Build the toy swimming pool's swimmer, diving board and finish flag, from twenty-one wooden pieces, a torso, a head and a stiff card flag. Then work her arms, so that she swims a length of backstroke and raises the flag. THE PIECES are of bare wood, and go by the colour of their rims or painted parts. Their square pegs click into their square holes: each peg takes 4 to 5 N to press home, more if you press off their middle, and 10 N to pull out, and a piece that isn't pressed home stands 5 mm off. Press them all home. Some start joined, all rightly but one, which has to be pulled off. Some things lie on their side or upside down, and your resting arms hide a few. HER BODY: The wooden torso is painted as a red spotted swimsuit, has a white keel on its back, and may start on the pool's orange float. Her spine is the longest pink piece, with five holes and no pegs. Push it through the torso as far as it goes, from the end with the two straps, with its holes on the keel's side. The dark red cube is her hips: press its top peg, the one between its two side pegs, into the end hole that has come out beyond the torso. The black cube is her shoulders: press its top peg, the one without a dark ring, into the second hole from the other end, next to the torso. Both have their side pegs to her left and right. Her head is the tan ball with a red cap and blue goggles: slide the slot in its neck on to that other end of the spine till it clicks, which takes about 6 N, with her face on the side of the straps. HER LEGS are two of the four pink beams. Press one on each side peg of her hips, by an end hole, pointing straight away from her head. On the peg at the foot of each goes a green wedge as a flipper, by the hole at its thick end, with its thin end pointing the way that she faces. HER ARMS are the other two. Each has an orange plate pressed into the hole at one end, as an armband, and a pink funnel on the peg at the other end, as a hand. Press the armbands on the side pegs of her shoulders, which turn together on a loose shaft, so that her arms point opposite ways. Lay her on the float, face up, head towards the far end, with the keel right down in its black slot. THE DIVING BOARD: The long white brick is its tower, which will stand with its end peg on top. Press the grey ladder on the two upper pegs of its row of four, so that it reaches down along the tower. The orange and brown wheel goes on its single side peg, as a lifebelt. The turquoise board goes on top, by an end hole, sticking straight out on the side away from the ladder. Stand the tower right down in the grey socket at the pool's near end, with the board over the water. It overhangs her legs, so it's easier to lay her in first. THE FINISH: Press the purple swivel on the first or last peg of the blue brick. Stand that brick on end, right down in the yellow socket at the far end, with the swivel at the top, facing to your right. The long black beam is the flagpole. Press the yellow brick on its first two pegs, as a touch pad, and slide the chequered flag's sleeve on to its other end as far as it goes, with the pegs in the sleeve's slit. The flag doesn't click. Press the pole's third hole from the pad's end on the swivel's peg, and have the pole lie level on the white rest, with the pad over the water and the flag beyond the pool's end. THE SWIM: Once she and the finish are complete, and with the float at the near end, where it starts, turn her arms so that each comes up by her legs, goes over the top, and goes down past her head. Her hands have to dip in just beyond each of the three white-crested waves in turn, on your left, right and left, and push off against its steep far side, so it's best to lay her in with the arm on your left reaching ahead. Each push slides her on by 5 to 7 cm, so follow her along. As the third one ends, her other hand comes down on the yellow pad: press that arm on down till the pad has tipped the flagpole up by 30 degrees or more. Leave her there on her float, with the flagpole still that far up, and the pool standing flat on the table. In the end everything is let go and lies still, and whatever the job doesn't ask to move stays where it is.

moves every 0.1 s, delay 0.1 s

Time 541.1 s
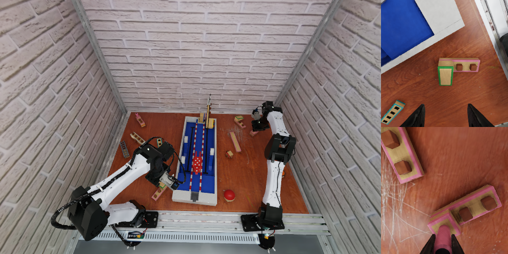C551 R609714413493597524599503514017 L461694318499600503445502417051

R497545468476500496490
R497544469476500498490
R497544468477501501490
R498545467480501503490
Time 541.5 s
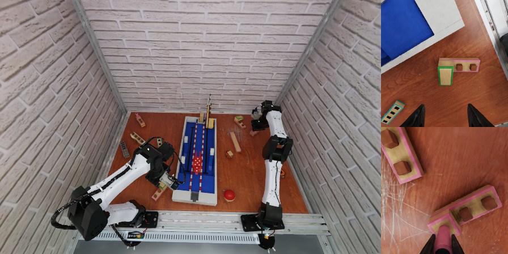C551 R609714413495598520599503514017 L461694318499600503445502417051

R498545466482501504490
R497544467485501504490
R495544468486500504490
R494546467485500502490
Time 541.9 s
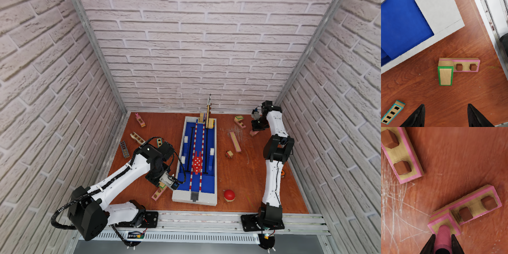C551 R609714413494597523599503514017 L461694318499600503445502417051

R495546466485500500490
R496545467483500498490
R496545468482500496490
R496545468478500495490
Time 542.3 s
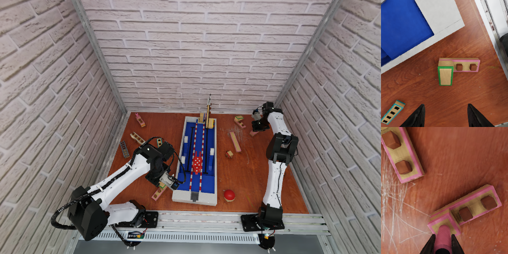C551 R609714413494596527599503514017 L461694318499600503445502417051

R496545468476500495490
R497545468477500498490
R497545468478500501490
R497545467479500501490
